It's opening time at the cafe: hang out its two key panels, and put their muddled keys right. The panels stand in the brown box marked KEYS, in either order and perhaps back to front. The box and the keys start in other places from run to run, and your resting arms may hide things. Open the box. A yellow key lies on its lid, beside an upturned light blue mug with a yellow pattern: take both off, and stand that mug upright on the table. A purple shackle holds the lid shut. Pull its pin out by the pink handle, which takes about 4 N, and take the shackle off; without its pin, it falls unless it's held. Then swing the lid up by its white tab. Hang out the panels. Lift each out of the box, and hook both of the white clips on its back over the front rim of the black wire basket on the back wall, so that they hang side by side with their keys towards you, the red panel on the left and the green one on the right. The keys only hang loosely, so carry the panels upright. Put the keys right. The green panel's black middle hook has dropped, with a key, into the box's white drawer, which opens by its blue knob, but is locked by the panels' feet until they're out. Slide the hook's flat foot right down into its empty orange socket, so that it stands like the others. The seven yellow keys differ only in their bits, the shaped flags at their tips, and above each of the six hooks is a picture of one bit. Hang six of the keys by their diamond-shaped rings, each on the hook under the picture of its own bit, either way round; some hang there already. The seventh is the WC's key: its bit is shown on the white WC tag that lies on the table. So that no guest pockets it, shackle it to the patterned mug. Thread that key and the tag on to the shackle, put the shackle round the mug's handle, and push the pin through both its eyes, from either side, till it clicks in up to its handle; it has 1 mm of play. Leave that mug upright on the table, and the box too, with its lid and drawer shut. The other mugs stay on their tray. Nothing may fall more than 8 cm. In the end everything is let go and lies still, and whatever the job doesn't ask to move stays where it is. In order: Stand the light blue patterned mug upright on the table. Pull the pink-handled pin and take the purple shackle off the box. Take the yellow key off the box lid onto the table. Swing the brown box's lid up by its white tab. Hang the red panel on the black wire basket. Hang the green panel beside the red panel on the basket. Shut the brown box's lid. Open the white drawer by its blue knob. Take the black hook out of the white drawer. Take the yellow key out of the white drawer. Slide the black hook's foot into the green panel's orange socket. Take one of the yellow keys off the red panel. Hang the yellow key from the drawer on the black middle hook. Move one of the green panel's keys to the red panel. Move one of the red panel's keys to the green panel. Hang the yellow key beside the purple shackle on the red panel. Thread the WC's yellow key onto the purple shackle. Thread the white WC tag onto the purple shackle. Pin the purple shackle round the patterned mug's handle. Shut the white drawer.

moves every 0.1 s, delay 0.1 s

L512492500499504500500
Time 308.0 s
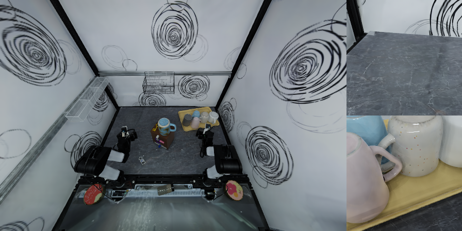C550 R567697376512537592598507484095 L403690370477518596597505523094

L523484499497508500500
L533474498497512500500
L537469498496513500500
L538472497492514500500
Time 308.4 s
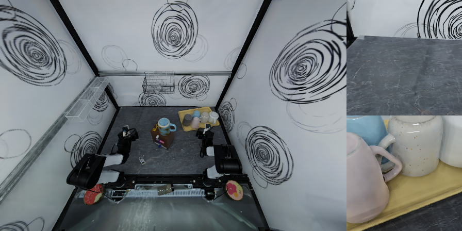C550 R567697376512537592598507484095 L409683369484517597599505516094

L540477493489515501500
L541477488488516501500
L542476485487517502500
L543472480487518502500
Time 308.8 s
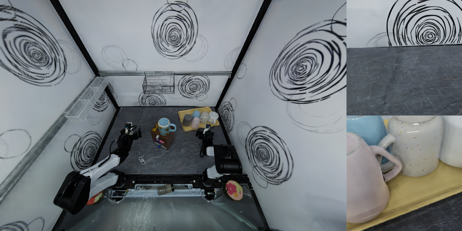C550 R567697376512537592598507484095 L422672366499521598600505500094

L543467476487519502500
L544466471487520502500
L544466468487520502500
L543468465486521503500
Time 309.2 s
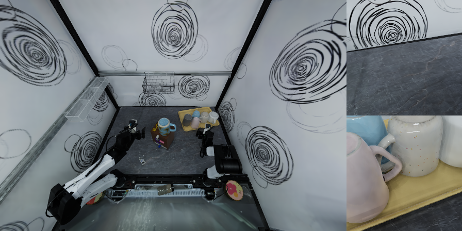C550 R567697376512537592598507484095 L439657359521530593597506476094

L542468464486521503500
L541466464486521503500
L543467466486521503500
L542475474486519504500
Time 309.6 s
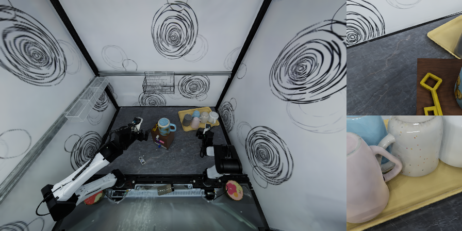C550 R567697376512537592598507484095 L451645350539539584590504456094

L537484482488515504500
L531490488490512503500
L525491490492509502500
L516490492495506500500
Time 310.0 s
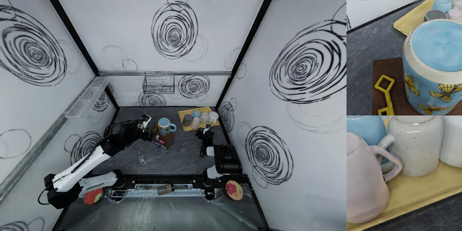C550 R567697376512537592598507484095 L464641346549550571582503442094

L514488495497505499500
L513488497498504499500
L515487499499504498500
L514487499499504498500
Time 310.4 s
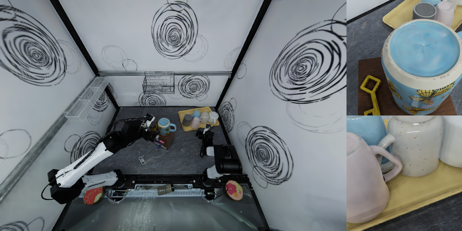C550 R567697376512537592598507484095 L469640345551555566578502438094

L512487499499503498500
L512486499499503498500
L512486499500503498500
L512487499500503498500
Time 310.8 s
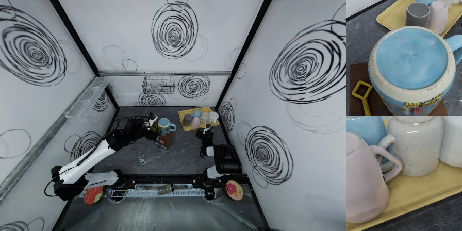C550 R567697376512537592598507484095 L471640345552556564577501436094

L509487498500502498500
L506488498500502497500
L504488498501501497500
L503488498501501497500
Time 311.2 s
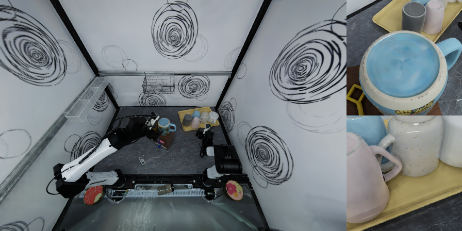C550 R567697376512537592598507484095 L473639345553557563576501435094

L502488498501501497500
L502488498501501497500
L502489499
L502493499
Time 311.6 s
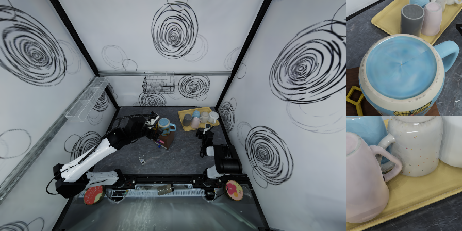C550 R567697376512537592598507484095 L474637345554556563576500435094

L501497499
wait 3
L503507508
L507515517
L511521523
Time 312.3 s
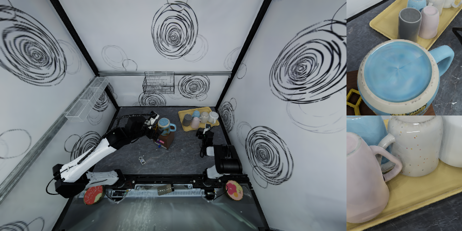C550 R567697376512537592598507484095 L475637345556555562575499434094

L513527526
L513526525
L513521522
L509512517
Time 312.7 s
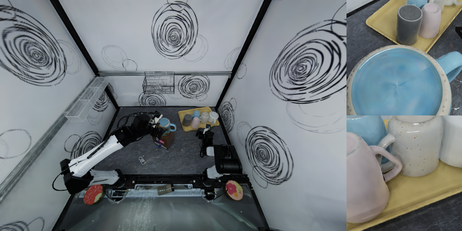C550 R567697376512537592598507484095 L479643351555557561575498434094

L507512515
L505512515
L505515516
L503515513
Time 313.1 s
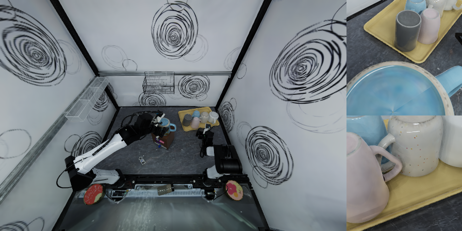C550 R567697376512537592598507484095 L482645354556555562575498434094

L502514512
L502513511
L503514512
L503515512501499502500
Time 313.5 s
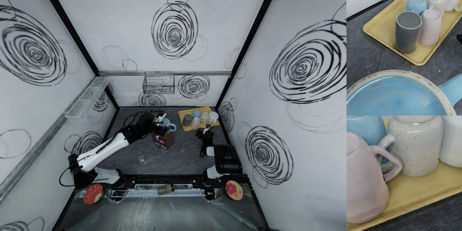C550 R567697376512537592598507484095 L484646356556555562575498434094

L503515512
L501513510
L500511509
L498510507
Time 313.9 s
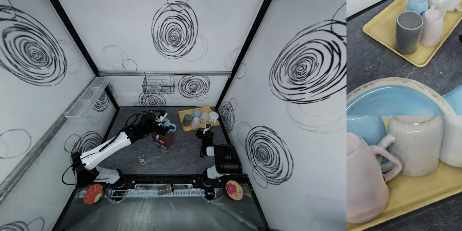C550 R567697376512537592598507484095 L485647357556555562575498434094

L498510506
L498510506
L498509506
L498509505
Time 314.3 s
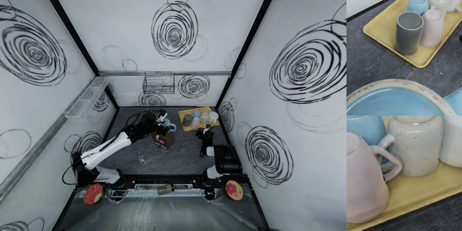C550 R567697376512537592598507484095 L485648358556555562575498434094

L498507504
L499503502
hold
hold
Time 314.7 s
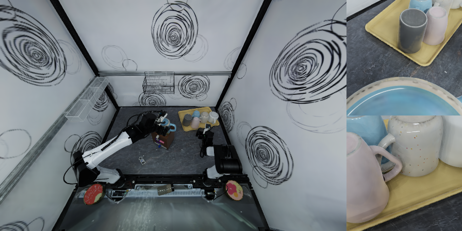C550 R567697376512537592598507484095 L484650359555555563575500434094

hold
hold
R495496497498497503460 L500500499500500500478
R491492495496494507460 L500500500500499500478
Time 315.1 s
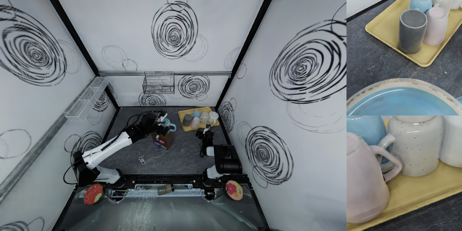C550 R567698376512538592598507484075 L485650359555555563575499434084

R483484493493490511470 L500487499500499499489
R479477492492488514490 L501474497500500499489
R474474491490487516495 L502468493499498492489
R471476488487486517500 L504462490500496485490
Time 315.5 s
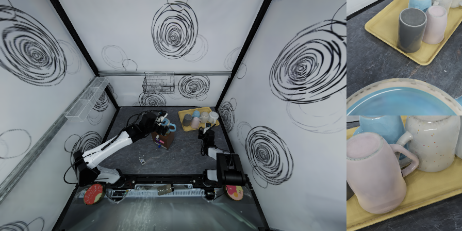C550 R563692374501542591599515492046 L484650359554557562575499434084

R469479483484485518500 L505460488501493477490
R469479480483484519500 L504457486502491472490
R468477476482484519500 L505456484503491467490
R466475474482484520500 L506456487504490465490
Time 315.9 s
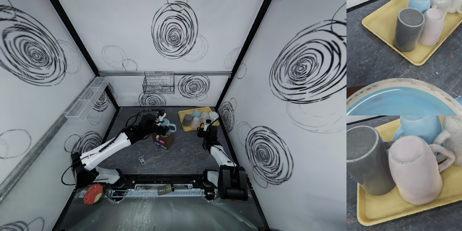C550 R554682370479551583594533504046 L484648355557553563579486440084

R464473472483484519500 L506456491504490464490
R464471471483485519500 L507456492504491464490
R472479475487488515500 L506458494504493470490
R472477475487488515500 L506458493503494469490
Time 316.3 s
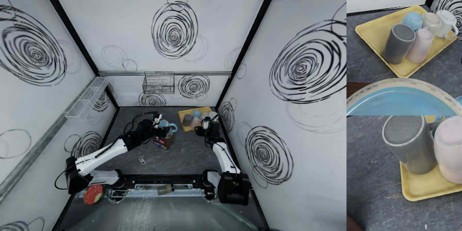C550 R545674365460557572587549511046 L485647353561541568579468448084

R470474474487487516500 L505458492503494468490
R475474479490490513500 L503459493504495471490
R474470479490489514500 L502458492504495470490
R471472476487488516500 L502457492503495468490
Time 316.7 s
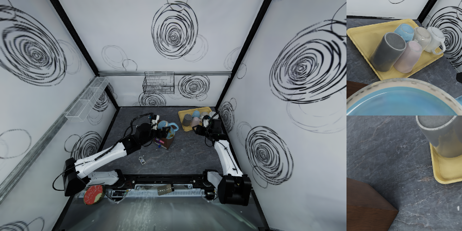C550 R539667360448557563580559512046 L485647351563533571576453454084

R474475479489489514500 L501457492504496471490
R471473478489488514500 L500456492504496470490
R469472475487488516500 L499456492504495468490
R473475479488489514500 L498455493504496470490
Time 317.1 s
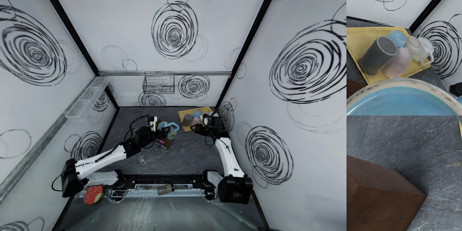C550 R534661356437556554572568513046 L485647350564526572570442459084

R473471478488489515500 L497453493504496469490
R471469475486488516500 L496452493504496467490
R474473477488489513500 L495452493505496469490
R473469476488489514500 L494449492505496467490
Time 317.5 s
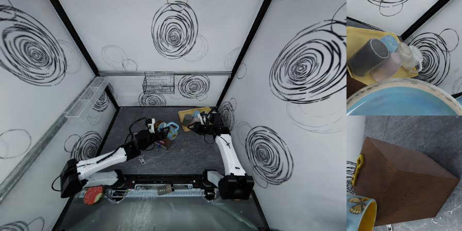C550 R526652352425552541560579512046 L485648348564518575561429465084

R472468474486488516500 L493446493505495464490
R476472477488490514500 L493446493506496467490
R475468476487489515500 L491447493505496466490
R475468475486489515500 L490448493505496465490
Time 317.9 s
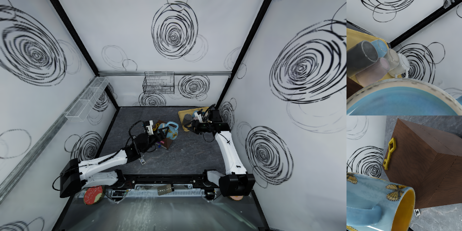C550 R520645348417547531552585509046 L485647348563510577551420469084

R477469478487489514500 L490450492505497467490
R480471478488490513500 L490450492504497466490
R483474479489491512500 L489450492504498466490
R485476480490491511500 L489451492504498467490
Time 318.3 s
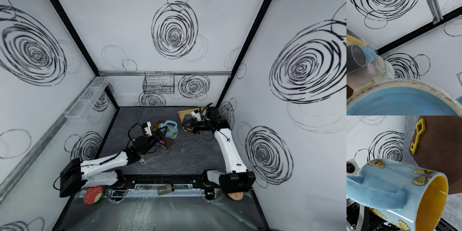C550 R514637343410539519541591504046 L483645347561500579535410474084

R489481484492493508500 L488454492504498465490
R493487488494495506500 L487455492503498463490
R495491490496496504500 L486457492502498460490
R496492491497496504500 L485459492501498460490
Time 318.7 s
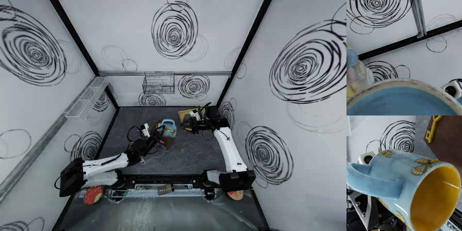C550 R512635342408536515537593501046 L481644347558491581519405476084

R496492492497497504500 L487461492502499467490
R496492492498497504500 L487461492503500467490
R497493494498497503500 L486462492503500466490
R498495495 L488466492503500469490
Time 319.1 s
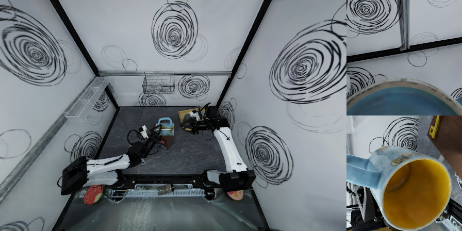C550 R511633340407534512535594500046 L478642346551481584497402480084

R499497498 L488468492502501470490
L486467492502501470490
L488468492503501475490
L491470492504501480490
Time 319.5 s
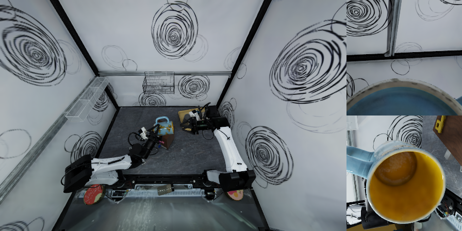C550 R511632339406533511533594499046 L477641346546476585483403482084

L494472492504502484490
L495474492504502486490
L496475492504502488490
L496476493504502489490
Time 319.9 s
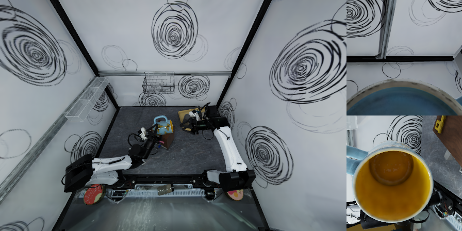C550 R511632339406533511534594500046 L476639346544473586476405482084

L496478494504502490490
L496481496504501492490
L497484496503501494490
L498488497502501496490
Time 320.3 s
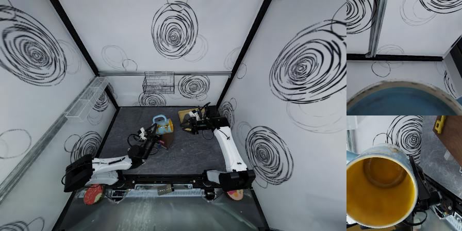C550 R511632339406533511534594500046 L475636345543468584469407480084

L499492499
L500494500
L501497500
L501498501
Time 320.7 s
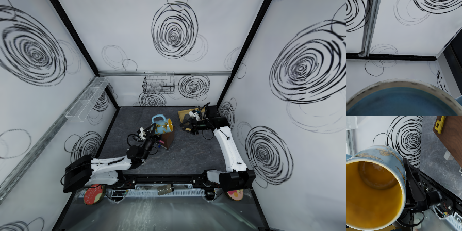C550 R511632339406533511534594500046 L475634344542466584467408479084

L501498501
L501498501
L502499500
L502501500
L502502500
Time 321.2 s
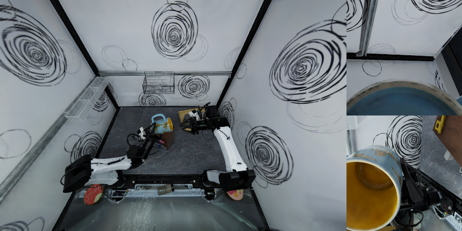C550 R511632339406533511534594500046 L475633344542465584466408479084

L501503500
L501503500
L501502500
L501502500
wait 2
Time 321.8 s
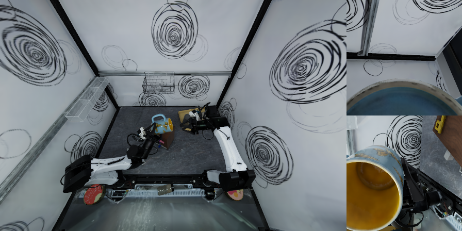C550 R511632339406533511534594500046 L475634344543466584467408479084

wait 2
R487504500
R475507500500501500500
R468510500
R472507504500505501500
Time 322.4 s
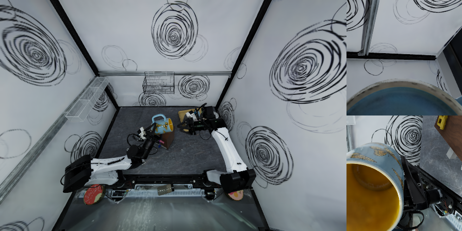C550 R505635338406534507534594500046 L475634344543466584467408479084

R481501508501506501500
R485500510501506501500
R487500509501505501500
R488502507501504501500
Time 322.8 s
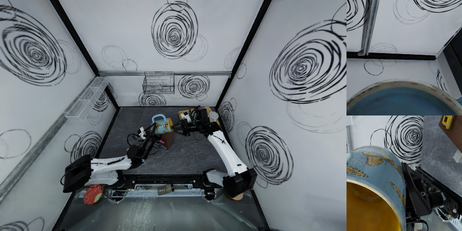C550 R498637338406534508534594499046 L475634344543466584467408479084

R493503506501504501500
R495502506501504500500
R494502505501503500500
R493502504
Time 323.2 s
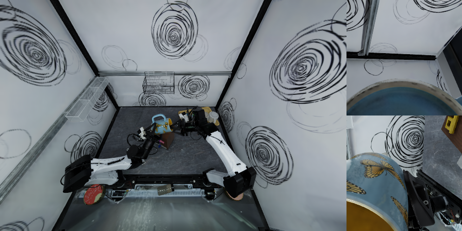C550 R495637339406533509533594498046 L475634344543466584467408479084

R492504504
R493506506500503500500
R495506506500503500500
R497505506500503500500
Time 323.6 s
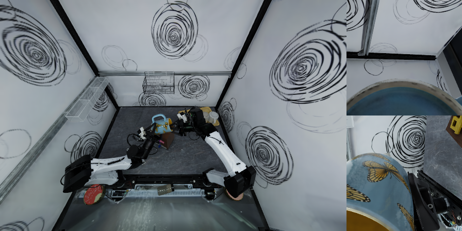C550 R492638339406533509533594499046 L475634344543466584467408479084

R499503505
R500503504
R500504503
R500504503500502500460
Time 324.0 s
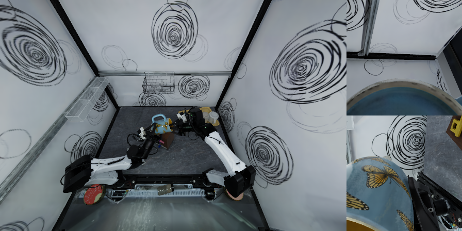C550 R491638340406533510533594499046 L475634344543466584467408479084

R500503503500502500460
R500500502500501500476
R500494502506500501491
R500493502507499501492 L498500501499500497490
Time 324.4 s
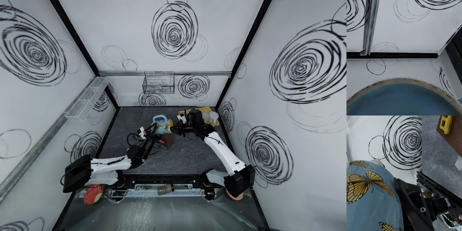C550 R492640340407535510534594492009 L475634344544466583470407478084

R500493503507499501492 L498500501499500497490
R500493502507499501492 L499500500499500497490
R500493502507499501492 L499500500
R500493502506499501492
R500493502506499501492 L498500501
R500493502506499501492
R499493502506499501492
R499493502506499501492
R499493502506499501492
R500494502506499501492
R499493502506499501492
R499494501505499501492
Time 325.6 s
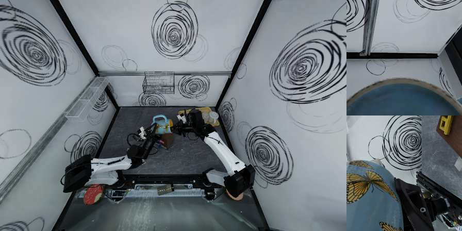C550 R492640340407535510534594493009 L475634344544466583470407478084

R499494501505499501492
R499494501505499501492
R499494501505499501492
R499494501504499501492
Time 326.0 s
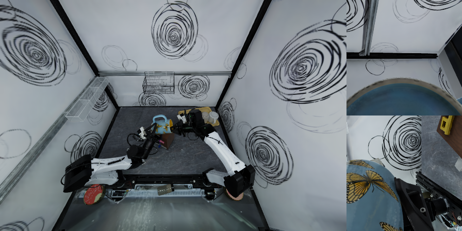C550 R492640340407535510535594494009 L475633344543465583470407477084

R499495502503500501492
R500496502
R499497501
R500497501 L500502500
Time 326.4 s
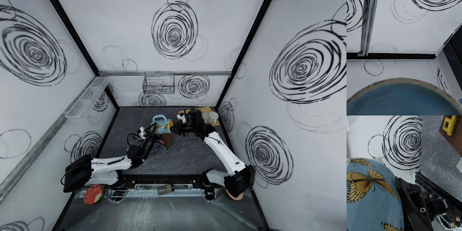C550 R491640339407535510535594496009 L475633344543465583469408477084

R500497501 L500502500
R500497502
R500497502
R500497502
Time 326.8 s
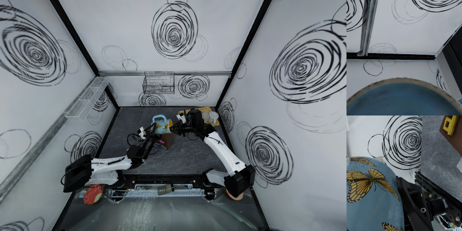C550 R491640339407535510535594497009 L475633344543465583468408478084

R500497502
R500497502
R500497502
R500497502
R500497502
R500497502 L501501500500500501514
R500497502 L501501500500500501512
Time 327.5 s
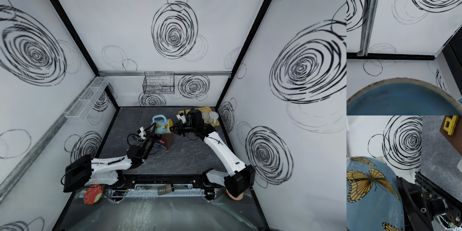C550 R491639340407534511535594499009 L475633344542465583465409479085

R501500499496501501492 L502504500501499506509
R502510492484501499492 L507512502502497515500
R503517489479501498492 L509515503502496518500
R503517488479501497492 L509515503502496519500
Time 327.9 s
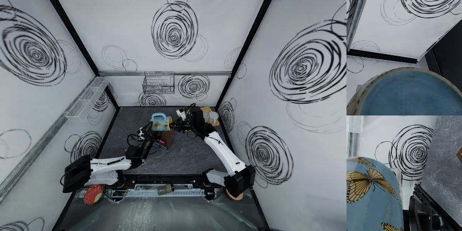C550 R490634343405529516531594516009 L473630343539460583453414481094

R503517489479501497492 L503520490502496518500
R503516489481501498492 L496523478502497516500
R502513491485501498492 L488525467502497513500
R501509493490500499492 L483522464502496510500
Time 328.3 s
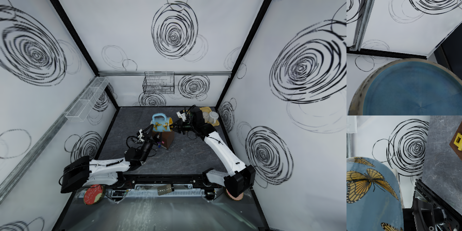C550 R491637341406532513533594505009 L473634339543464583459410482094

R501507495494500499492 L482516471502495508500
R501506496496499499492 L482511474504494509500
R500505498 L482509475506494512500
R500504499 L487507483505494512500
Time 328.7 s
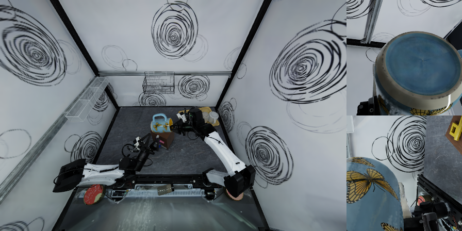C550 R491638340406533511533594498009 L468641327547466582464408483094

R500503500 L491504493505493510500
R505505499505500496492 L495502501504493508500
R511508498509499493492 L499504501504495508500
R518511496515498489492 L500503500503496508500
